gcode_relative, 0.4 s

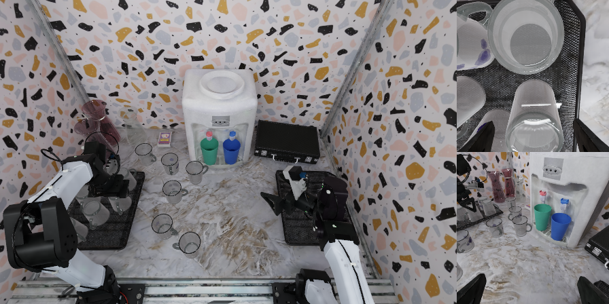R 266 -204 248, 68 69 -27, 71 -70 -1, 98. L 325 361 90, 24 1 -97, 0 -100 0, 86. Camera -127 -31 872, 65 -3 -76, -1 -100 4

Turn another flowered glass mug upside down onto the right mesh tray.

T1 G91 G1 X0.0 Y0.0 Z0.0 A0.0 B0.0 C0.0 S98.3
T2 G91 G1 X-39.7 Y-51.9 Z79.9 A0.3 B-0.2 C-30.2 S97.9
